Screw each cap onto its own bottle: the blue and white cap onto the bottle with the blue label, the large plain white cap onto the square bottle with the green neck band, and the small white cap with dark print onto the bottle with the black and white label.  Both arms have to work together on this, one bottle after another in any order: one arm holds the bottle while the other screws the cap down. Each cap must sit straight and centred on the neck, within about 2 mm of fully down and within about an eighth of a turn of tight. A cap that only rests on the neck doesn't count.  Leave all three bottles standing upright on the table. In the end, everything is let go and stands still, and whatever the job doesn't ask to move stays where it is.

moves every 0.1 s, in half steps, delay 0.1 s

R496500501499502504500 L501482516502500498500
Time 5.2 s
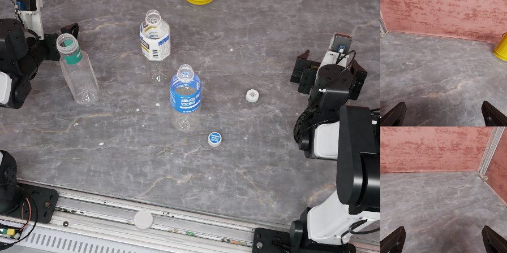C563 R575681388532528590595492469091 L422687413521532592598489481091

R492500502498502511500 L502466532501500496500
R486500503498506521500 L508430553504502491500
R481494506499508529500 L515398566506502489500
R474486511499514539500 L529370558506502487500
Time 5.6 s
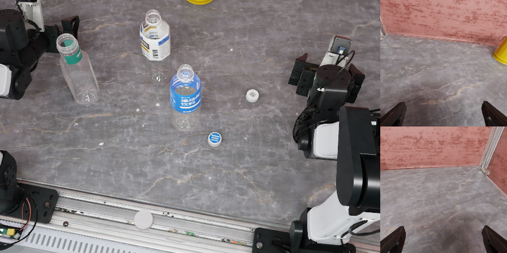C563 R574684387531533589595496468091 L423683418522532592597488481091

R472482513498518545500 L541358545504500487500
R469486510496522552500 L561362513502500487500
R468496504492524556500 L579376487498498490500
R469502500489526557500 L585404453497496494500
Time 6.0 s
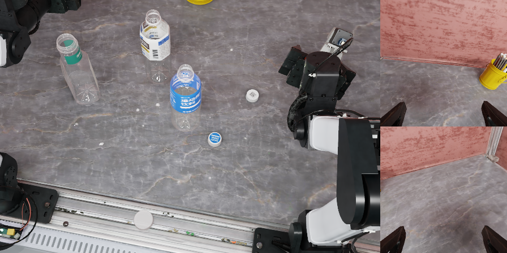C563 R569682389528540587592516463091 L432660425526524594596483478091

R467504498489526557500 L584418437497492496500
R469500498490524553500 L575436425500490498500
R471498495491524551500 L567444422504490499500
R473496495493524546500 L556452420508490498500
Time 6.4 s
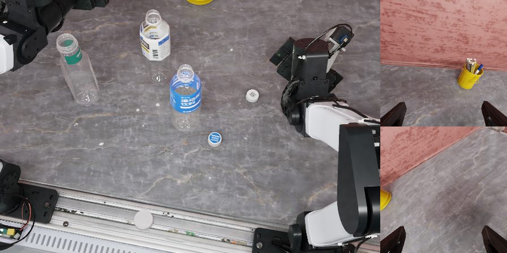C563 R563683390524552582580537453091 L450648414530524592595483473091

R471492495494522544500 L552456419510490498500
R469488498496520542500 L547468414512490498500
R469486500497520539500 L542480411512492498500
R467486500497518539500 L536492410512494498500
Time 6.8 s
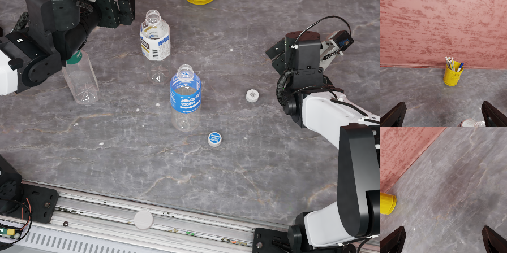C563 R559684389521561577566550443091 L464643399533519592594485469091

R467486500499516539500 L532486412513494495500
R465488500499516539500 L530484411515496491500
R465488500497516539500 L528484411516498489500
R462486501497516539500 L525492410516498487500
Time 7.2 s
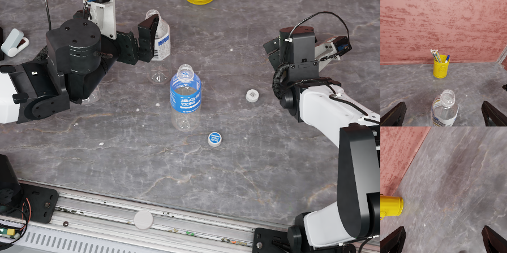C563 R555685389516565574551559437091 L473645382538516591592489463091

R462488501497516539500 L524498410516498487500
R459492500498516541500 L525508408514500487500
R457496500496518544500 L525520408514500489500
R454494503495520548500 L530548411511498496500
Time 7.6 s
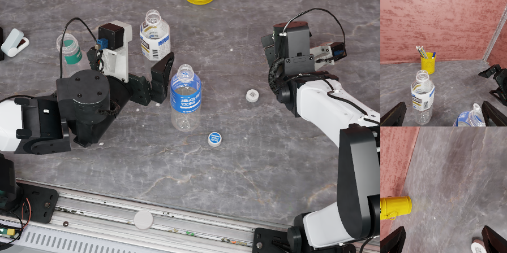C563 R550684389510568573534566433091 L481649364545509589589488456091

R448494504496520552500 L532566412512498500500
R449498502493520550500 L530580433511494502500
R451500499493520548500 L526584452511492504500
R458498502491518540500 L516572479508488500500
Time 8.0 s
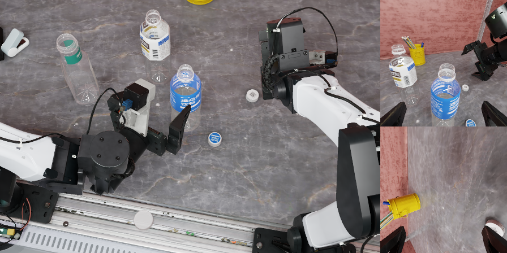C563 R543684389500570571511571430091 L488665349550508587587498450091

R464496503494514534500 L513560491508488498500
R474496503495510525500 L506538499505490495500
R480496502496508519500 L502526502503492495500
R484496503496504513500 L500506502503494493500
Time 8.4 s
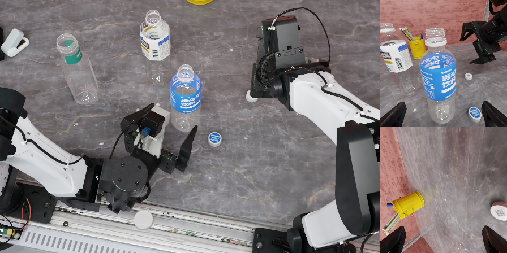C563 R539684388494571570494570428091 L490678347546508589589505454091

R488494502497502507500 L498498502503496493500
R491494504 L498496500
R491494504 L498496500
R491492504
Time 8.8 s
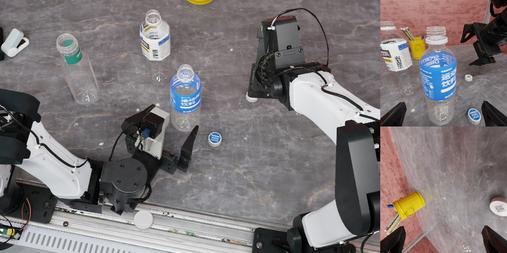C563 R539685388493572569490569428091 L491678347545505589589503455091

R491494504
R493494503 L496502501
R493494505 L496504501
R493494505 L496504501
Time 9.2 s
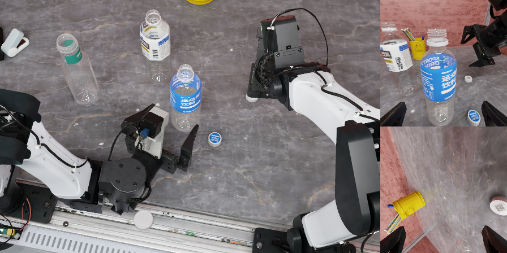C563 R538685388493572569490568428091 L491678347545505589589502455091

R493494505 L498504500
R493492505
R493492505
R494494503
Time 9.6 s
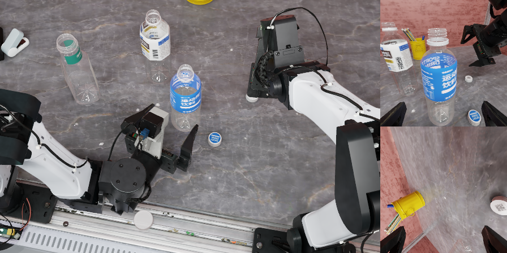C563 R538684388493572569490568428091 L491678347545505589589502455091

R496498501
R496498501
R496498501
R496498501
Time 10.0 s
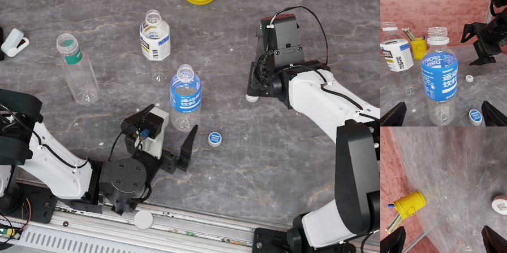C563 R538684389493572569490569428091 L490678347544505590590503456091

R496498501
R496498501
R496498501
R496498501
hold
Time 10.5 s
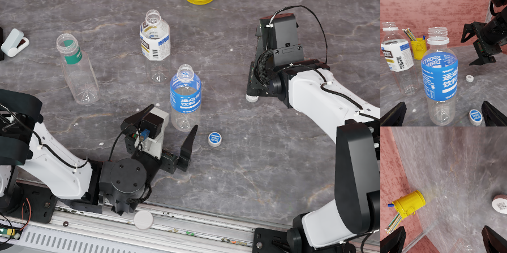C563 R538684389493572569490568428091 L490678347544505590590503456091

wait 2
L507502517
L517506535
L524512550
L528512560
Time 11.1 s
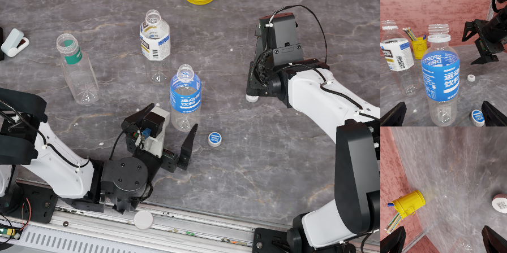C563 R537684389493572569490568427091 L491680350543505590590505457091

L533506553499506494500
L533500547500508492500
L531494535500508492500
L528490527500506492500
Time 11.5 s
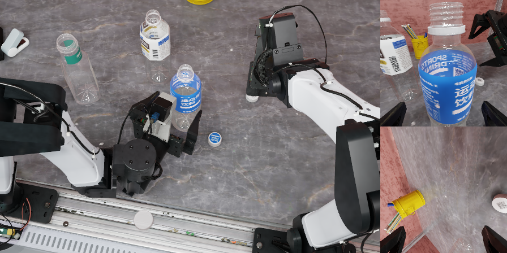C563 R537684389493572569490568427091 L493683359542506591591505458091

L521488514501506494500
L518488509501506494500
L509496502500504498500
L502502500
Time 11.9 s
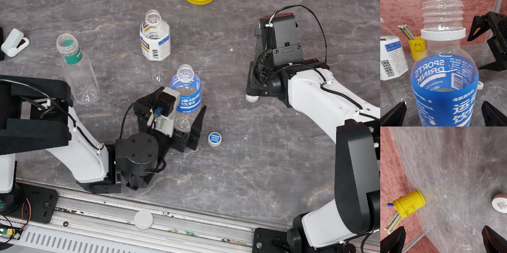C563 R537684389493572569490568427091 L495683360543505590590504457091

hold
hold
hold
hold
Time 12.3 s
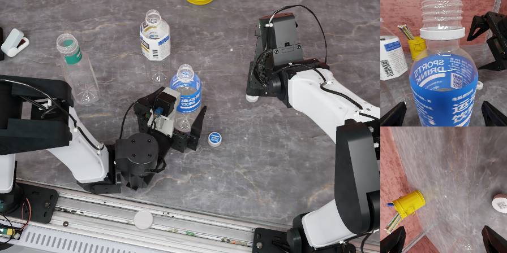C563 R537684389493572569490568427091 L495683360543505590590503456091

L500502500500502500480
L500502500500502500480
L500502500500502500490
hold
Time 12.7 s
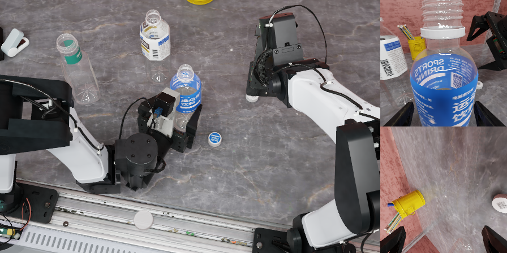C563 R537684389493572569490568427091 L495683360544505590590503456072

hold
hold
L500500502500500500472
L500500502500500500472
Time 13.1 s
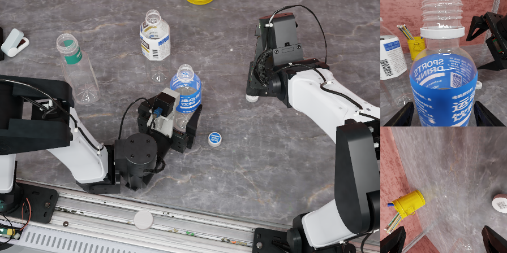C563 R537684389493572569490568427091 L495683360544505590590503456066

L500500502500500500485
L500500502500500500487
L500500502500500500487
L500500502500500500487
L500494502
L500488502
L500476502
L500464502
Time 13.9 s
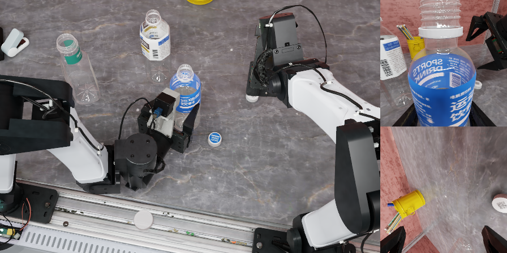C563 R537684389493572569490568427091 L495683360544505589589503455058

R492500491494498499500 L498452502
R484502481487494496500 L498444500500498500490
R472502463475490495500 L493442497503498506490
R465506446464488491500 L489444494506498509490
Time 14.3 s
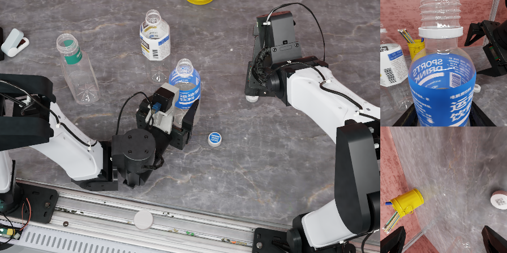C563 R535683388492574567492566425091 L495678360545505589589503455058

R456514421451482487489 L477452486511498514490
R450522400440480483489 L466464480516498519490
R449532373431476481483 L450478473519498527490
R448536357424476478488 L443482470522496528490
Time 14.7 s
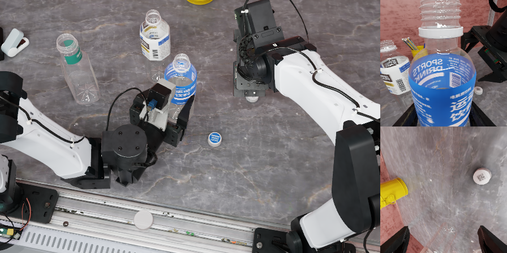C563 R526681380489585551504552414079 L491673358545504589588512455058

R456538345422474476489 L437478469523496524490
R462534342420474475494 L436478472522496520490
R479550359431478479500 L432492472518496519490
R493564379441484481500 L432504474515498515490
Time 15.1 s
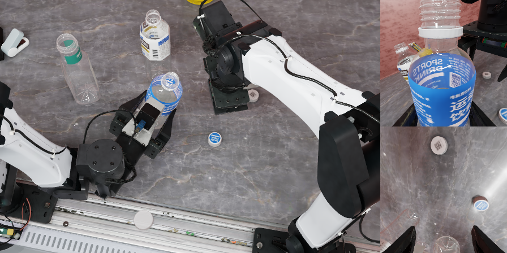C563 R514684363492598520523522405065 L482674353547502588584532455058

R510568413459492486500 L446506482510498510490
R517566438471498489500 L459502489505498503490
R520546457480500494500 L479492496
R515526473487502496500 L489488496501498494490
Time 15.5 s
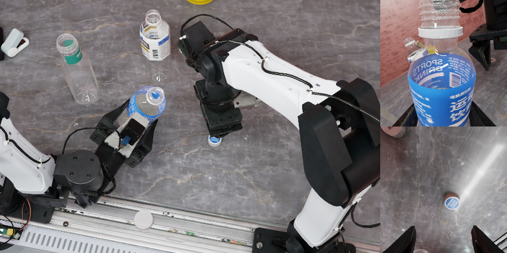C563 R513692353497600502529503404065 L474678351547502588579542456058

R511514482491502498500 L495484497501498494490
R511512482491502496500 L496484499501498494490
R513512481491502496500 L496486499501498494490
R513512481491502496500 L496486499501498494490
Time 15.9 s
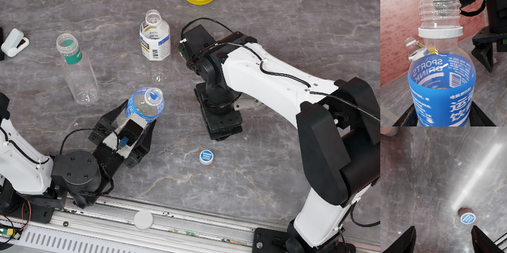C563 R513693352497600501529502404065 L473678350548502588579542456058

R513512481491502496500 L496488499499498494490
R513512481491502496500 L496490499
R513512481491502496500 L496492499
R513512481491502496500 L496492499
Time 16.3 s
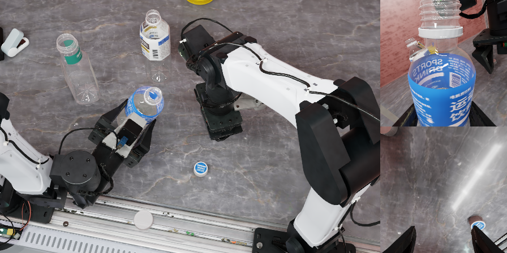C563 R513693352497600501529502404065 L473677350548501588580542456058

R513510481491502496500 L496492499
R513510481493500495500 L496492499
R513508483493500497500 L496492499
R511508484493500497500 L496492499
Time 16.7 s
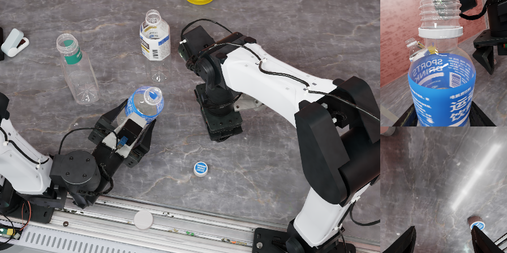C563 R513694352497600500529501404065 L473677350548501588580542456058

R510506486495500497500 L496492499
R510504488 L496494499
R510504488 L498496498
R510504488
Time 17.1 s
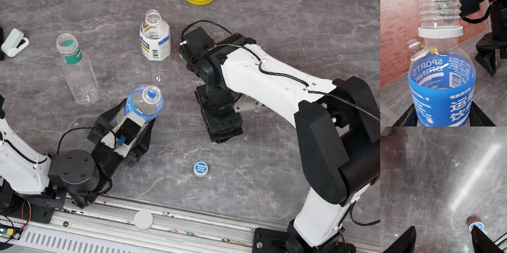C563 R513694351497600500529501404065 L473676350547501588580540457058

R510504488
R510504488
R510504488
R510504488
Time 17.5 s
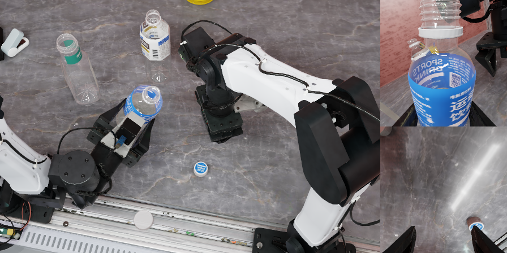C563 R513694351498600500529500404065 L473676350547501588581541457058

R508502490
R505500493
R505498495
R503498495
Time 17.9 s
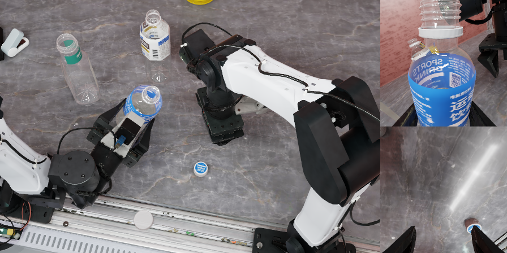C563 R514695350498600498529499404065 L473676350547501588581540457058

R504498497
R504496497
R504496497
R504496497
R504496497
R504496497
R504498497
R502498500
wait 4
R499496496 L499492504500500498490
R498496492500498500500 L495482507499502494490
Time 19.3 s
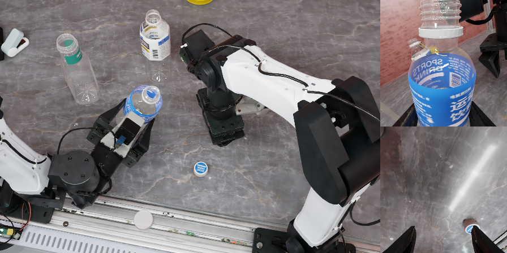C563 R514695350499600498529498404065 L473676350547501588581540457058

R495496485498492500500 L490470514496504491490
R490496478498488502500 L485466519494506489490
R484494468500484502500 L479470528490508488490
R478492461500480502500 L477482531486510490490
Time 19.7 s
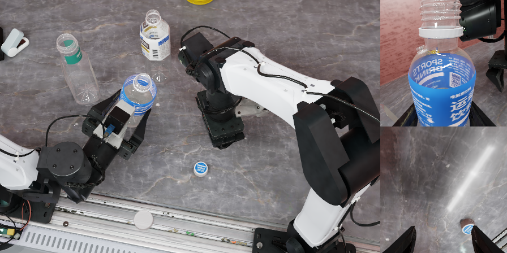C563 R514696348500600497531497405065 L471668352547497588585530456058

R473488456500478502500 L477496529480514494490
R471488455500476502500 L480508524477518496490
R474488450500474502500 L479514518475520495490
R476488448500474502500 L480516514473520495490
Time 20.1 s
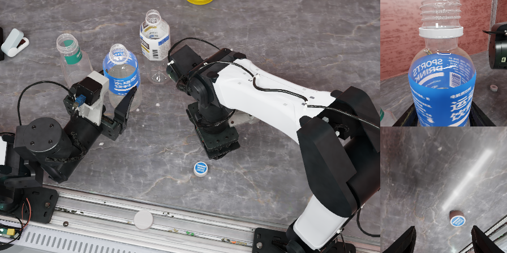C563 R510694341500600497541497409065 L465660358548497588587514453058

R477492454500476502500 L483516507471520495490
R476498460500478502500 L484512503471520495490
R478506472500482502500 L492512500475518499490
R482510479502486502500 L496516499478516502490
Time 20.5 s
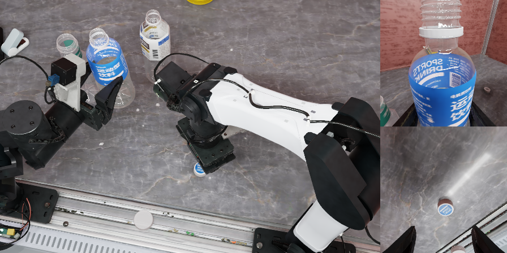C563 R506694334500600496552497415065 L459657360553502585585499447058

R486506492503490504500 L503520495485512505490
R488502500505494505500 L507520497489510506490
R487498507505496505500 L509512496495506505490
R489496506505496505500 L506502499
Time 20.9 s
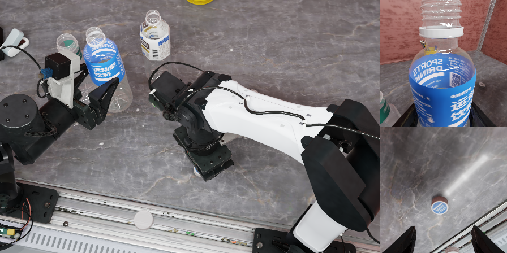C563 R506695331501600496555496417065 L458658360557508582582496444058

R489496506503496506500 L504496501
R489496506505496505500 L504496501
R489496506505496505500 L506494501
R489496506505496505500 L506494501
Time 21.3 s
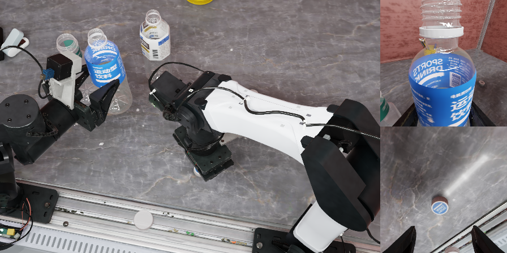C563 R505695331501600496555496417065 L458659360557509582582496443058

R489496504503496504500 L506494501
R489496504503498504500 L504494501
R491496504 L506494501
R491496506 L504494501
R491496506 L504494501
R491496506 L504492501
R491496506 L504492501
R489514506 L504492501
R487532509503498504500 L504494501
R489550508 L504494501
R496566503 L502494502
R499566504 L502492502
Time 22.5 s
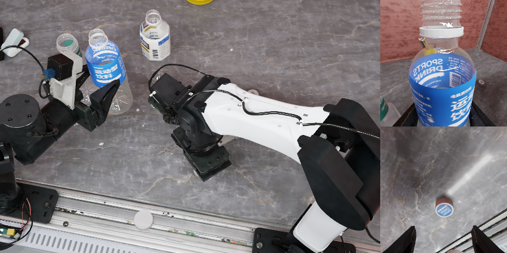C563 R504699332499600498556498417065 L459659360557509582582497443058

R500562508 L504492501
R498546511 L502492502
R498538509 L502492502
R497526505 L502494502
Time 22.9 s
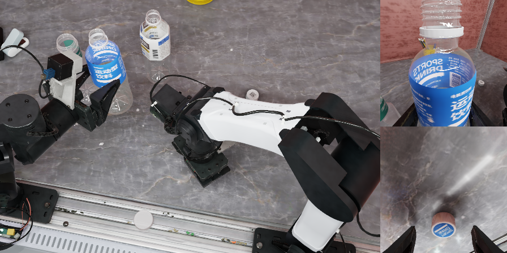C563 R504706332500600497556498417065 L459659360557509582582497443058

R498518502 L502494502
R504512497 L502494502
R507508493 L502494502
R507508493 L502494502
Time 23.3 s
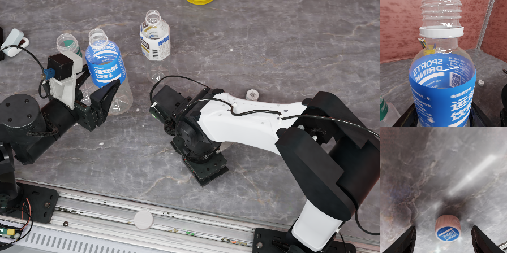C563 R504707333498600499557500418065 L459659360557509582582496443058

R507508495 L502494502
R507508495 L502496502
R507508495
R507508495
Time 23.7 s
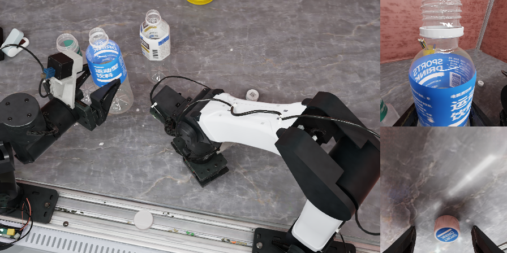C563 R504707333499600498557499418065 L459659360557509581582496443058

R506506497
R505506495 L500496500
R506506497
R506506497 L500496500
R506506497
R506506497
R506506497
R504506497
R502504498
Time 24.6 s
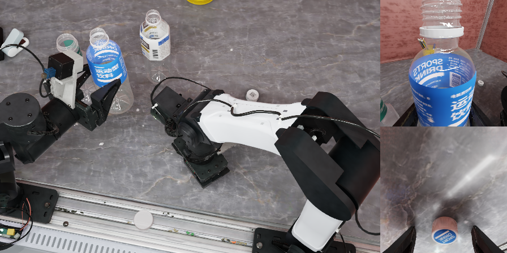C563 R504708332499600498557499418065 L459659360558509581582496443058

hold
hold
hold
hold
R500502500500500500468
